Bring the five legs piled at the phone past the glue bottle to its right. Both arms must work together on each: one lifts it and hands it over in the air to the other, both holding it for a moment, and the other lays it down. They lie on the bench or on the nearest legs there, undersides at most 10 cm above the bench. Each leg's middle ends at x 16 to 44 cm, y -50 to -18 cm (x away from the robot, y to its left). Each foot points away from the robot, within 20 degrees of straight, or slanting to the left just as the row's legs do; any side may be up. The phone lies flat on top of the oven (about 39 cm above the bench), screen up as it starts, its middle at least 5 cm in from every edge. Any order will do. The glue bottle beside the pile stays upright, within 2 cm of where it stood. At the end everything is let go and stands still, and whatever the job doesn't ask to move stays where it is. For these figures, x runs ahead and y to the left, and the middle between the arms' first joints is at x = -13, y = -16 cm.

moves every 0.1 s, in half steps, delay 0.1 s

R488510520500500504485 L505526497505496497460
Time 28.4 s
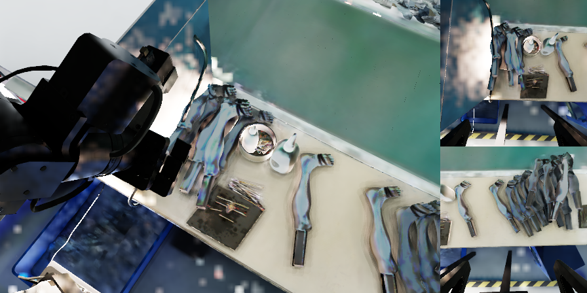C566 R575609242525587543586501449095 L475609299524587542588498453095

R476520541502502508485 L511552495512492496460
R465532560502502513492 L515574495519488493469
R463540568503504514500 L521568505528484488490
R466538571504508516500 L524562517532480484494
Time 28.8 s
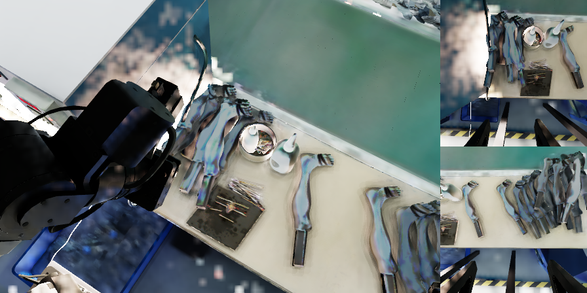C566 R569613249519588544587506451080 L476623294522587543589501454046

R477526552504508512500 L523532524529482483500
R478524554504510512500 L524530526529480483500
R474528556504510512500 L525536523531478482500
R465534567503508514500 L525558514532478484500
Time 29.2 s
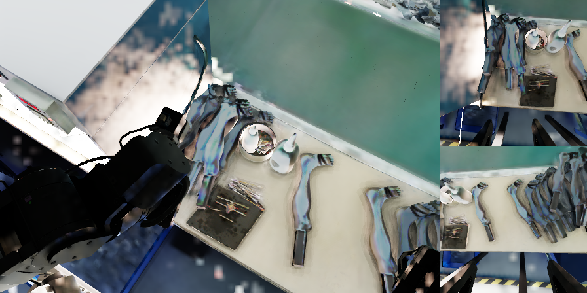C566 R564617258515588545585512449080 L479633294523582553591502458045

R474530551503506510500 L517538516527480486500
R475528553504508512500 L520532521529480483500
R473528556504508512500 L522534520532478479500
R464534570505506513500 L521556514531478482500
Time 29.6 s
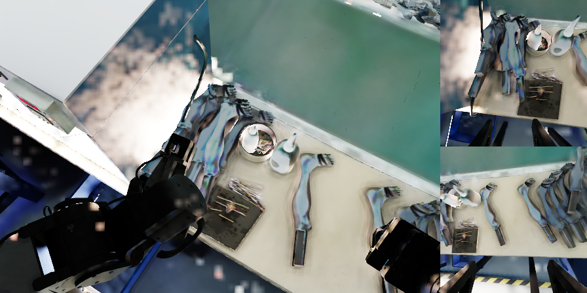C566 R560621265511588546584517448080 L481643293522577560593504462045

R472530555503506510500 L518536513526480485500
R472528555504506512500 L521530519529478481500
R469526558505506513500 L522538518530478480500
R462532566503506514500 L519556511529480483500
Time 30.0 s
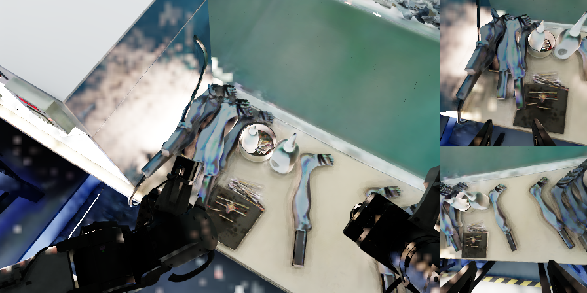C566 R555626275506588546582522447080 L484655292521569569595504468045

R468526556504504512500 L513542513526480485500
R472518550505504511500 L517524516525482483500
R477510543507504510500 L518514518524482481500
R476510541505502509500 L513518513523484484500
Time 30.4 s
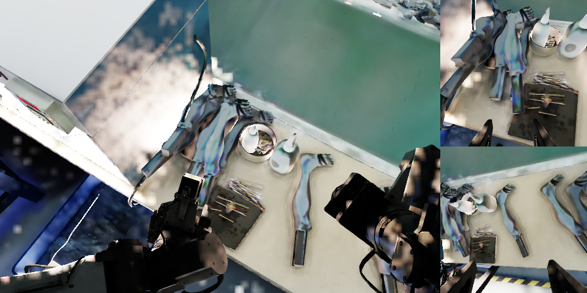C566 R551630282503588547580526446080 L486665292519563575596504473045

R477512539505502509500 L507518510521486487500
R479508533504502507500 L507510510519486488500
R481500530505500506500 L505504511516488487500
R482498527504500504500 L503504510515488490500
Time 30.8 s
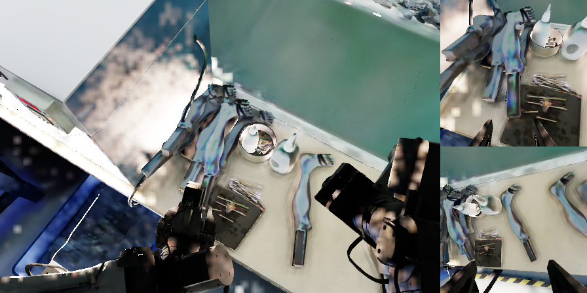C566 R548633286500588547578529445080 L487669291518558579597502476045

R484498526504500504500 L497506508514490493500
R484498526504500504500 L499508507512490494500
R486498525504500504500 L496508506512490496500
R488496520 L496502506512492496500
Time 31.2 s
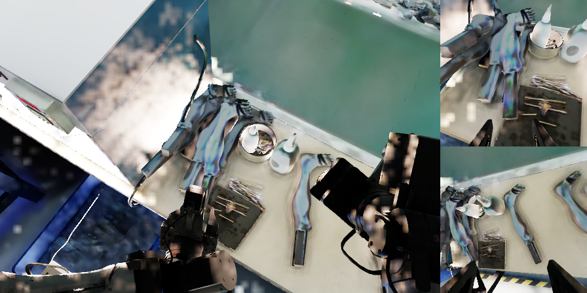C566 R547635289499588547577530444080 L488672292518556581598500478045

R490494516 L495498507510492497500
R490492512 L493494508510494497500
R490492512 L492494506508494498500
R490494512 L490496507507494501500
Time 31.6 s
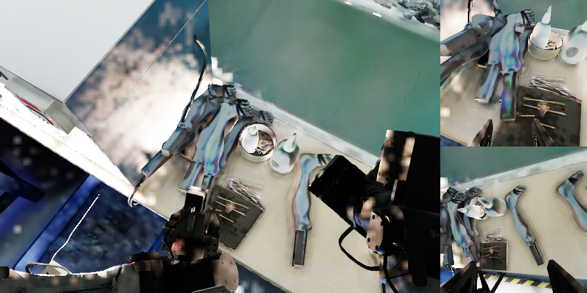C566 R547635289499588547577531444080 L489672292518554582598499479045

R492494511 L489496505507494501500
R493494508 L491498505505496502500
R496496504 L493498504
hold
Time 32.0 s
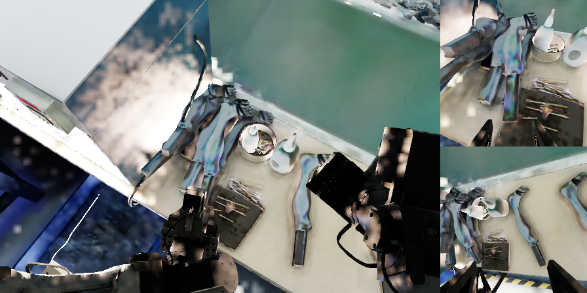C566 R546634291498587549577532445080 L488672292516552584598500481045

hold
hold
hold
L510506506500502496500
L519512515499504489500
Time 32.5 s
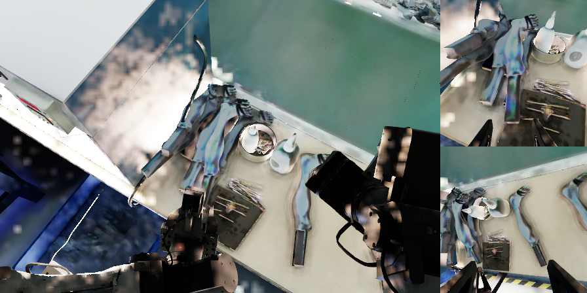C566 R546634291498587549577532445080 L488672292516551584598499481045

L522530529499506489500
L523544540500510491500
L523548540498512496500
L525540537499512498500
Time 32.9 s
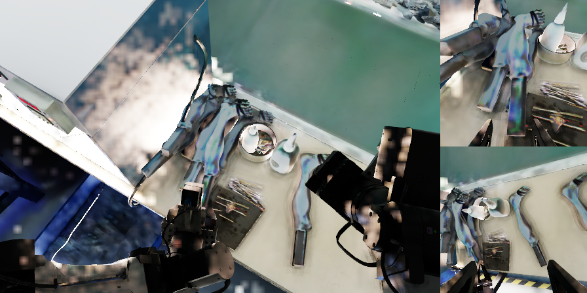C566 R546634291498587549577532445080 L486680298515551585598501483045

L530516523498512496500
L526504512498510496500
L523496502498510496500
L517496498496508497500
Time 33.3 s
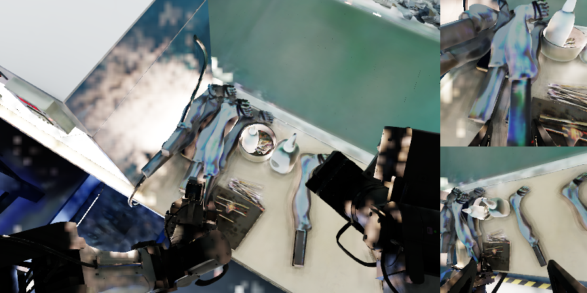C566 R546634291498587549577532445080 L487682301516551585598501481045

L513496495496506497460
L513496495496506497460
L513496495496506497475
L510494497496504497480
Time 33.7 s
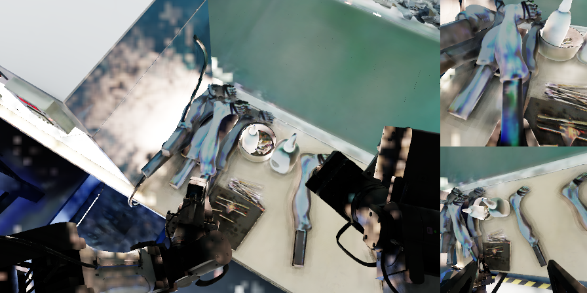C566 R546634291498587549577532445080 L488682300517551584598501480021

L510496497496504497480
L510496497496504497480
L512470496500510496490
L512444496504518496490
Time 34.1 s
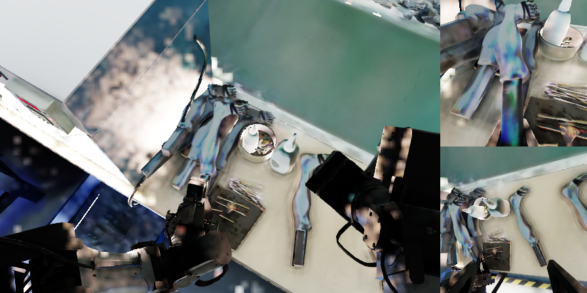C566 R546634291498587549577532445080 L488682300518552584598501478021

L513418495508524494490
L509410495512526496490
L507412496512528501490
L520426486510530506490
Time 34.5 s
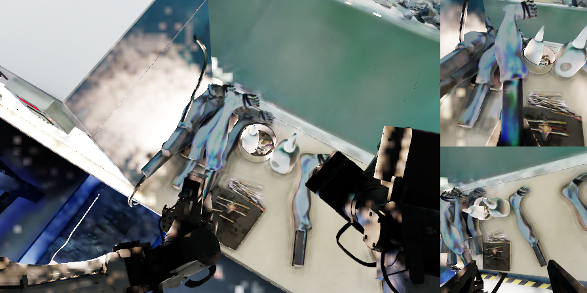C566 R546634291498587549577532445080 L490666299532546583594495467021

L537438477507530510490
L552446469505530509490
L573452463503528505490
L585458459503526501490
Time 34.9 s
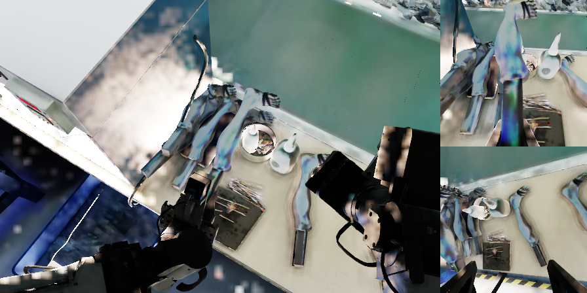C566 R546634291498587549577532445080 L495659295541546579589500454021

L591468458500522500490
L591476458500518500490
L592476460499516498490
L587474463498514496490
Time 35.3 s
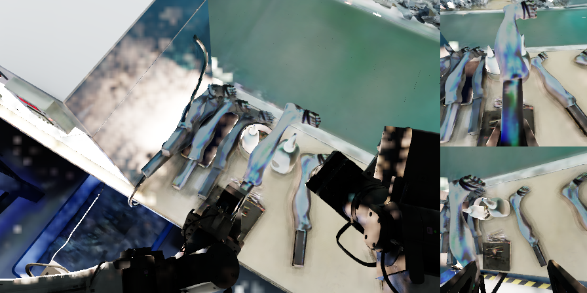C566 R546634291498587549577532445080 L507657289548548574583502444021

L564474476498508492490
L555476481498506492490
L549480482498504492490
L553480480498504492490
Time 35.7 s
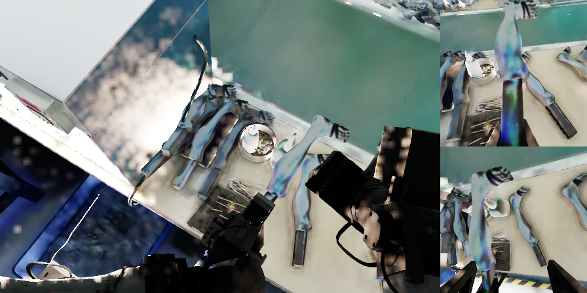C566 R546634291498587549577532445080 L516656284552550570579503439021

L549480482498504492490
L543480487498504492490
L536480491500502491490
L536480491500502491490
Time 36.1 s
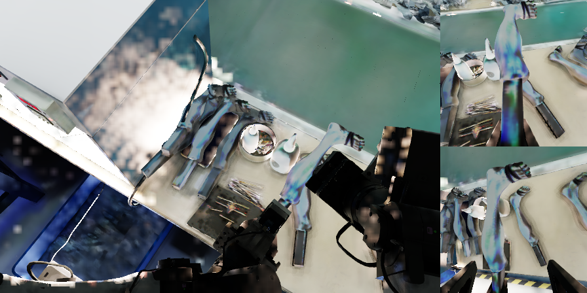C566 R546634291498587549577532445080 L521655282553550568578503437021

L535480489500502491490
L536480491497502490490
L534480492497502490490
L530480494499502489490
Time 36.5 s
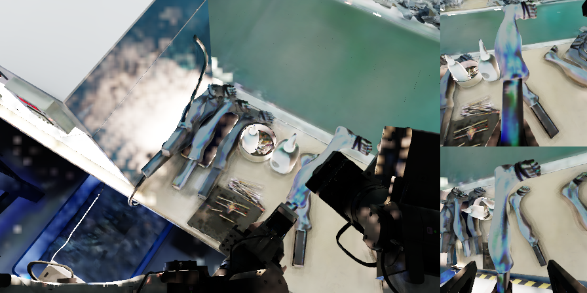C566 R546634291498587549577532445080 L523655280554551567577503436021

L526482494500502491490
L522484495500500491490
L521482498500500491490
L521482498500500491490
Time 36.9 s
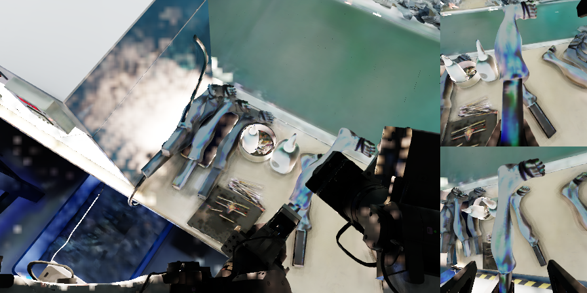C566 R546634291498587549577532445080 L524655280554551567576503435021

L521482501499500489490
L518482500500500491490
L513488500500500491490
L511490499499500494490
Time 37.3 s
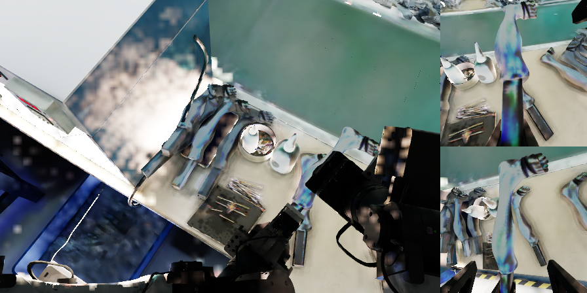C566 R546634291498587549577532445080 L525654280555550567576502435021

L506492499
L504494500
hold
hold
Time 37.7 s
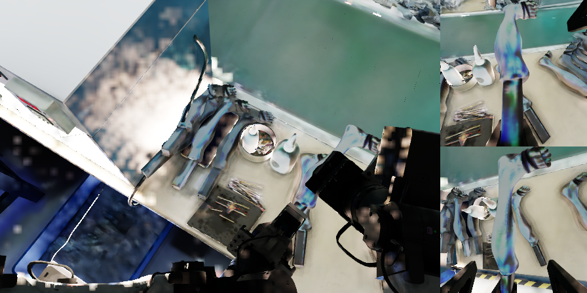C566 R546634291498587549577532445080 L526653280556549566576500435021

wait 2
R496508506491500496500
R494514514485502492500
R487528527472504485500
R486542525460506478500
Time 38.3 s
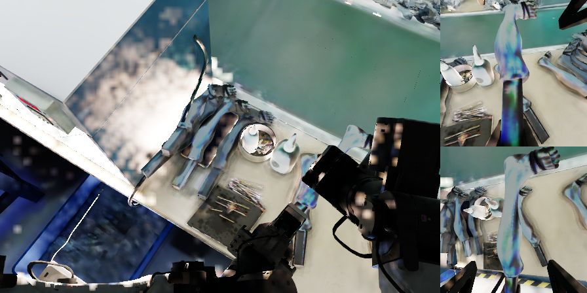C566 R543634295499589545578528445080 L526653279557549566576500435021

R496564522459508476500
R505582513461510477500
R517568494471510483500
R521558494483508488500
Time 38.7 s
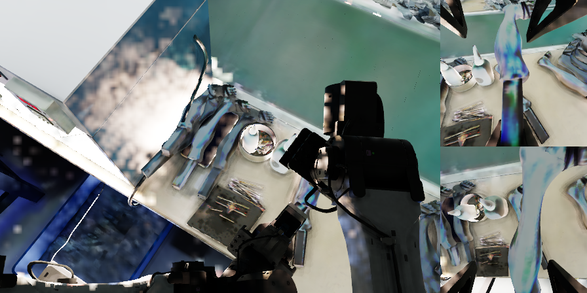C566 R540643300507595531580513441080 L526653279557549566576500435021

R522548500494506492500
R519538502496504493500
R518532500496504496500
R515516499497504495500
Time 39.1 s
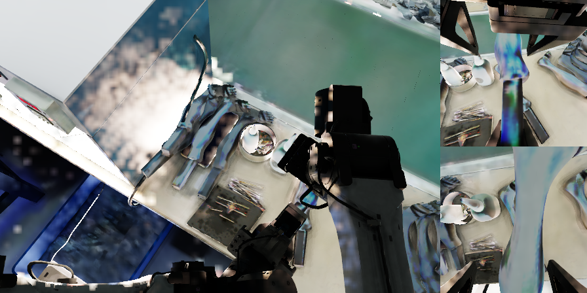C566 R541649301510596526579509440080 L526653279557549566576500435021

R513510495497504495500
R512506494497504495460
R512502494496504497460
R512502494496502497460
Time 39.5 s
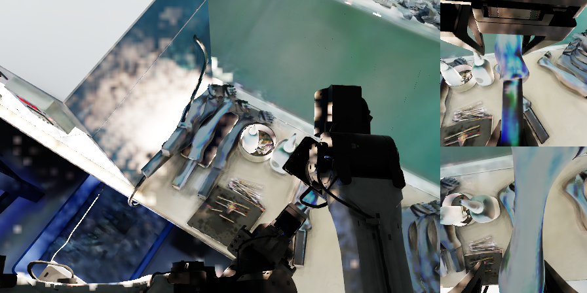C566 R542649300512596526579507439041 L526652280556549567577500436021

R506502495497502499460 L503502496
R504504496498502501460 L500502496
R504504496498502501460 L500502496
R504504496498502501460 L500502496
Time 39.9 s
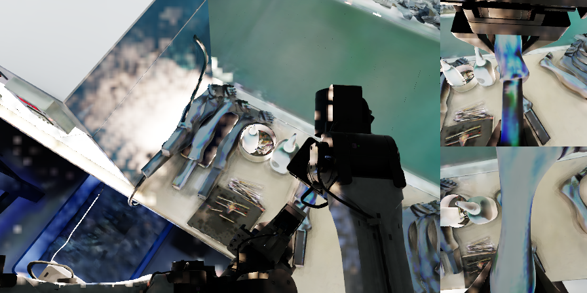C566 R542649300512596526579506439041 L526652280556549567577500436021

R504504496 L501502497
R504504496 L501502497
R503504496 L501502497
R501504497 L500502496500502500536
R501504497 L498502496500502500536
R501504497 L498502496500500500529
R502504499 L493502504
L491502505
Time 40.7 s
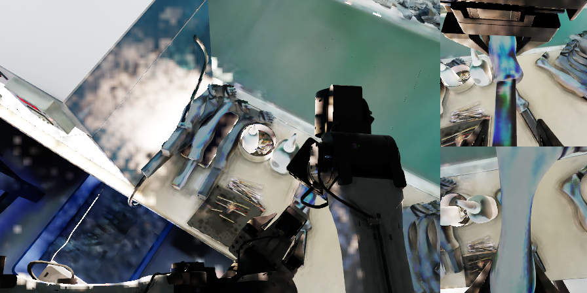C566 R542649300511596525579507438041 L527652279558549565576498434055

L491502505
R507520505 L478492488
R514538511 L464480473
R527552504 L441478481
R540554500 L420490505503492505500
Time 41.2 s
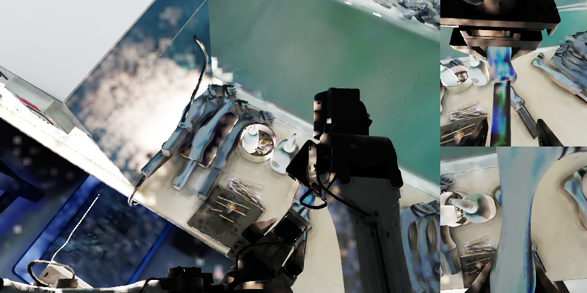C566 R543654300511597523578506438041 L526647274562547563573496432055

R548550494502490499490 L408526535502486513490
R548540494503480501490 L406554554502482517490
R544534494502472504490 L413568562502482517494
R528518502504474503490 L435556544501488515500
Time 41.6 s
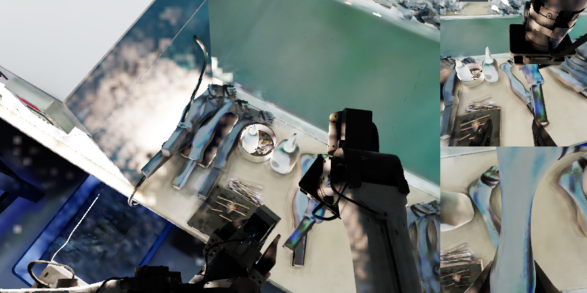C566 R551664295509598518580503440040 L513650280556548567578498437046

R524522499502472504490 L444546540500490509500
R525532496499470503490 L447540542500492504500
R531550486496468504490 L434550551501490506500
R526542489497474504490 L450540539501492506500
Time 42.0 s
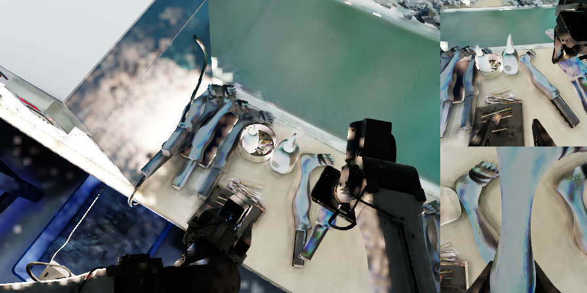C566 R555669293505598517586504449040 L504656287550550571581501442046

R520540495499478503490 L455536534500494504500
R510536502501480502490 L452538538500494504500
R509540504503482501490 L435548549498490505500
R504532504501486502490 L453540535499494507500
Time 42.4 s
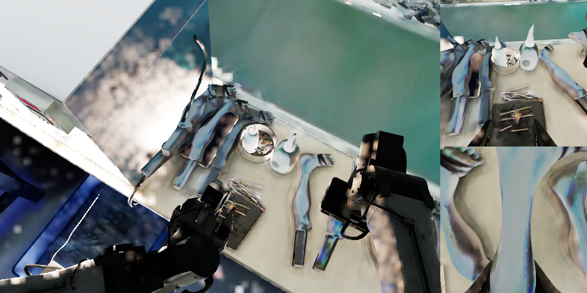C566 R559676291503599514590504456040 L496662294545552573585502447046

R503532505503490501490 L456536533500496504500
R505530509504494500490 L454538537500496504500
R504534507504496500490 L439548544500492504500
R504530507 L454540532500496504500
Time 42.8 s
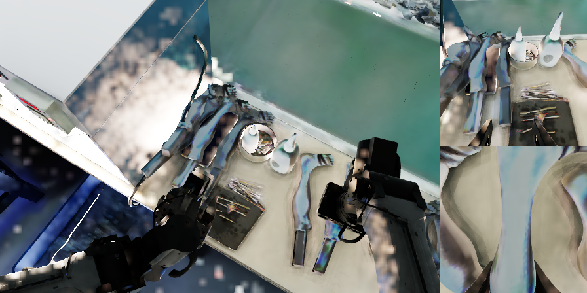C566 R559681290502599513591504458040 L487667300540553575587503451046

R504518507 L465534524500498504500
R505506509504496500490 L472528521
R505500509 L469530522499498503500
R503500505 L471532517
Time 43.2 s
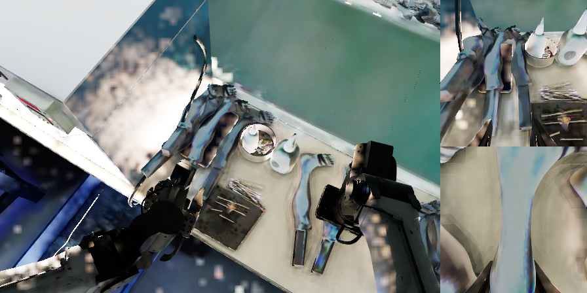C566 R559683290502599514591504459040 L482670305538553576588504454046

R503500505 L475528513497498504500
R502500504 L479524508
L481520507
L479524506
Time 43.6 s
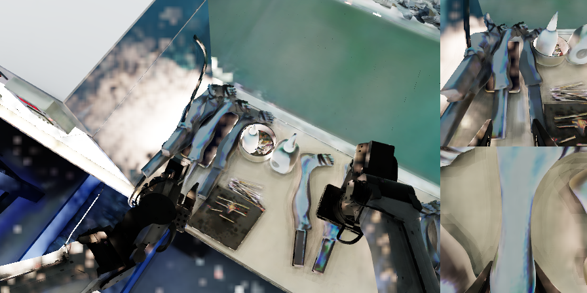C566 R559683291502599515591504459040 L480672307537553577589504454046

L479526506498498505500
L478526505498498505500
L481522503
L485518501
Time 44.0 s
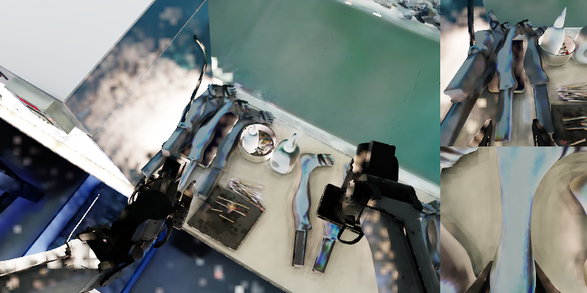C566 R559683291502599515592504460040 L478674309536553577589505455046

L487516497
L489518496
L487518496
L487518496496498504500
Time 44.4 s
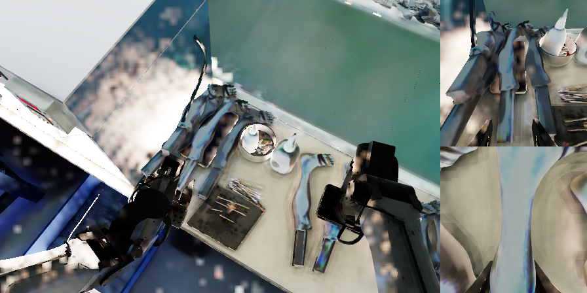C566 R559683291502599515592504460040 L478674309536552577589505455046

L488516495
L494510496
L495508498
L497506499
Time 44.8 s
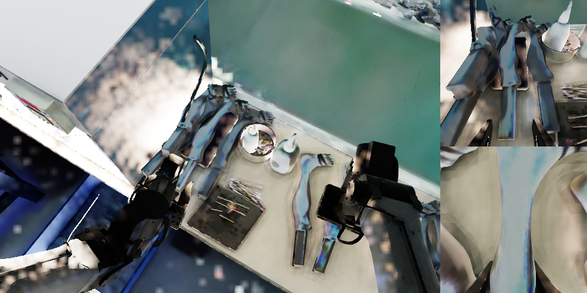C566 R559683291502599515592504460040 L477675308535554577589506455046

hold
hold
hold
hold
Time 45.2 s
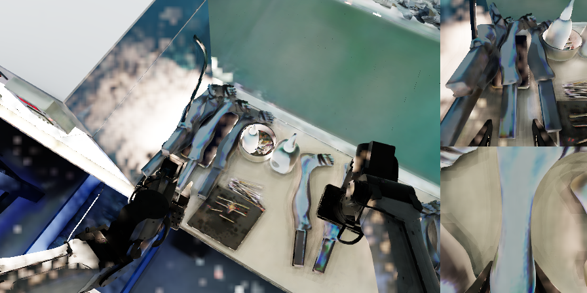C566 R559683291502599515592504460040 L477676308535554576589506455046

R500506500 L505500506503502496500
R500512500 L509500513504502494500
R500512500 L514508522505504493500
R501508502 L517512529509506491500
R500506504500500500514 L519518533510508493500
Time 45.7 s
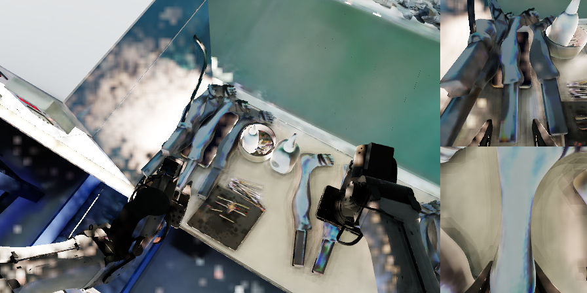C566 R559685291502599515592504460040 L476680310534556576589506456046

R500504504502500499510 L520518535510508493500
R502504504500500500509 L524510539512506492500
R501504502 L529504544512506492500
R500476500 L526496534508504494500
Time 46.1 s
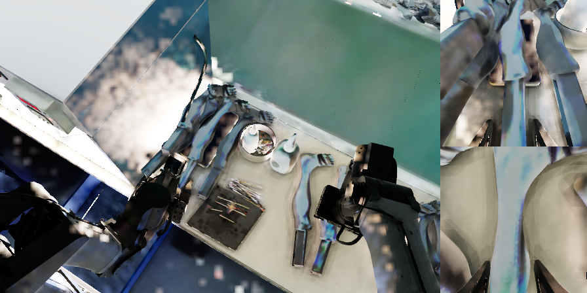C566 R559685291502599515592504460050 L477686315535555576589506455046

R500448500 L515498517504504498500
R496418502503502501529 L508498503
R491398500508506503529 L505498502
R487384496511506504517 L505498502
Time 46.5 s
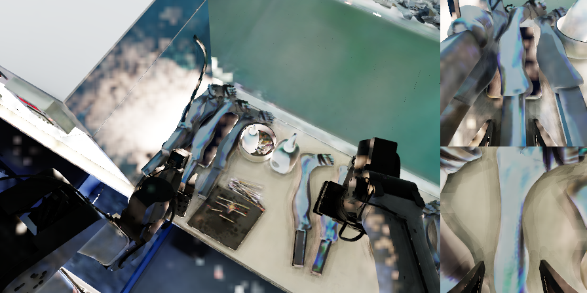C566 R559680292502599515591505460078 L478686317535554576589505455046

R487398496511506504500 L505498502
R479396499516510505500 L504498500503504501460
R470400497520512508500 L504498500502504499460
R462390495524516508500 L504498498502502499475
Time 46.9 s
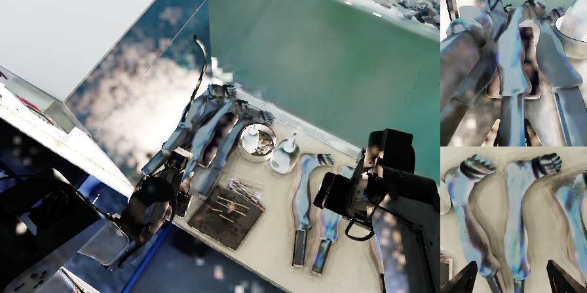C566 R558668291500598520589509456079 L479686317536554576589505454024

R469406496521514507500 L502498499502502499477
R464408496521514507500 L502498499502502499477
R458414492521514510500 L502498499502502499477
R453408490522516512500
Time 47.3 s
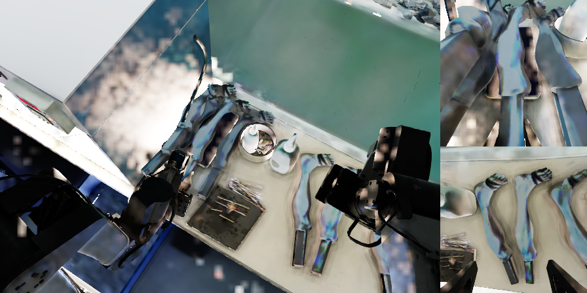C566 R555655292500595531585516451079 L479686317536554576589506454024

R460420491519512511500
R461414493521512510500
R461412493522514509500
R455398496525516510500
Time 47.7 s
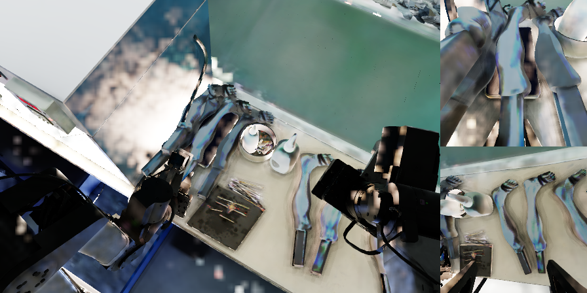C566 R550645291499592539581524447079 L479686316537554576588506453024

R462410497524512508500
R476432497517508507500 L502474499503500496490
R486456498511504504500 L502450499504502494490
R489468501508502503500 L504422496506502490490
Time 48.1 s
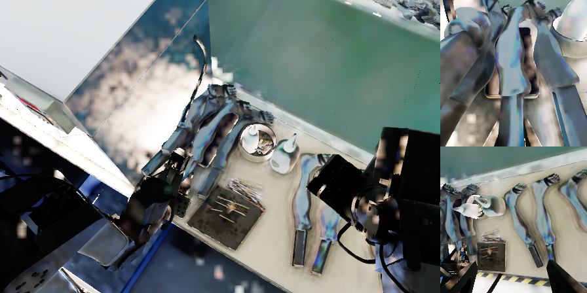C566 R547638291498589545578530444079 L479685316538553575588505452024

R491470500507500501500 L506404499509502487490
R492468502509500500500 L503412496505502488490
R492468502509500500500 L512428483501504493490
R492470502508500498500 L525436474498504496490
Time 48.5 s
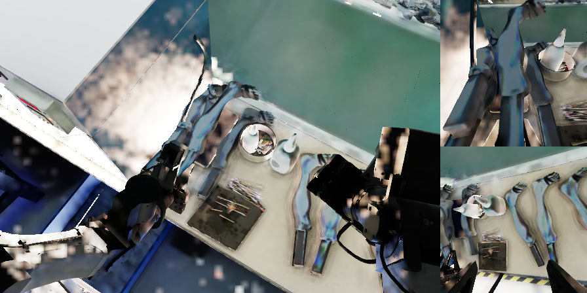C566 R547637291498589546577531444079 L480669315544545578587501450024

R494474501506500499500 L536436473500504496490
R496484500 L550444466498504496490
R500496500 L552456465
R501504497 L555464463496496497490
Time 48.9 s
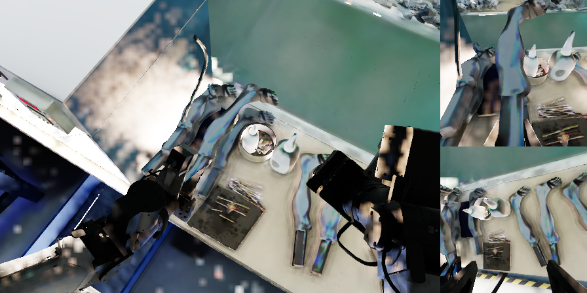C566 R546633291498587549577533445079 L489662308552545573581501442024

R502506499 L555466463498492496490
R500504500 L554464468498490496490
R500504500 L554464470500488496490
R500504500 L556464469500490496490
